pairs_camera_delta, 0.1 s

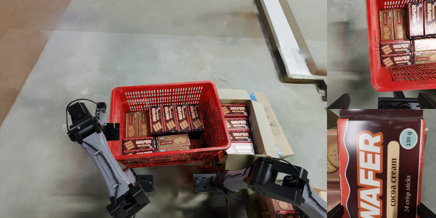R 561 453 721, 28 44 85, 3 88 -47, 77. L -241 98 764, 0 13 99, 100 -3 1, 91. Camera 1480, 0 -48 -88

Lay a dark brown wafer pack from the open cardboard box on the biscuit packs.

R: position x=+7 y=-4 z=-9 rotation rx=-0.3 ry=+2.7 rz=-2.0 grip=-5 | L: rotation rx=+0.1 ry=+0.1 rz=+0.1 grip=+1
